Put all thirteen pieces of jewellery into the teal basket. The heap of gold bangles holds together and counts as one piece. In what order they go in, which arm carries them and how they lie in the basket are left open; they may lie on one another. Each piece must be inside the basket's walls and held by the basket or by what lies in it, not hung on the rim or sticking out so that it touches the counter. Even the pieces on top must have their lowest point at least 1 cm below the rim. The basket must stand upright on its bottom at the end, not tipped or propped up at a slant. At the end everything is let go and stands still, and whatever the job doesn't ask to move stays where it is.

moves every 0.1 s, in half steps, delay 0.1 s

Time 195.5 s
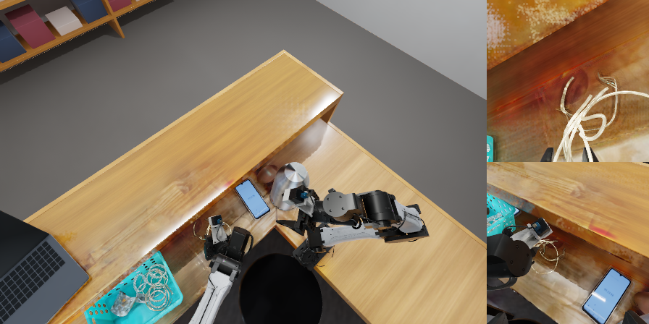C563 R526677304417552522526500596078 L466738296449566555586538535022

L453500454490526493500
L466498468493522493500
L472492474497524491500
L472498471496526493500
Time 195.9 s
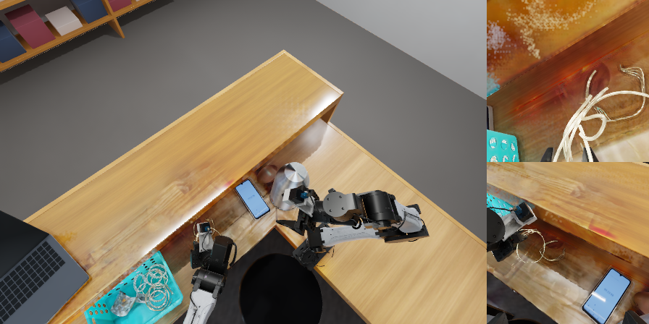C563 R526677304417552522526500596078 L457734289453568557588537528022

L457500456493528493500
L471498470496524493500
L476494473496526493500
L475500471494530491500
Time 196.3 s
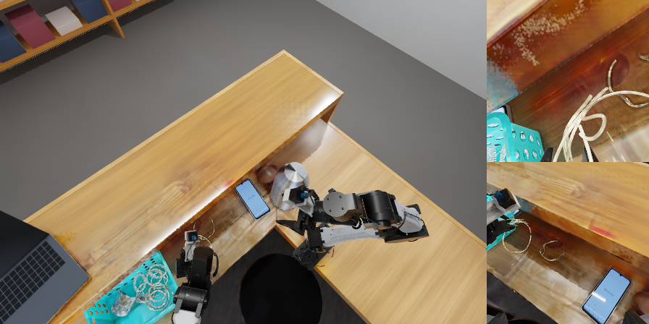C563 R526677304417552522526500596078 L448731282458569559590537521022

L460502458492530491500
L474502470494526491500
L479504470493530493500
L478512466490534493500
